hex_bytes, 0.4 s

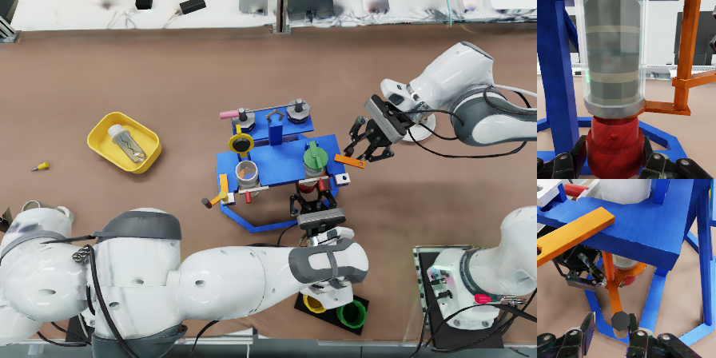R 217 729 325, -56 77 -31, -49 -1 87, 36. L 99 831 272, -17 18 97, 98 1 18, 54. Camera 934, -2 94 33, 100 2 0

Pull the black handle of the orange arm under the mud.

83069682180080080092F800800800800800800D3D
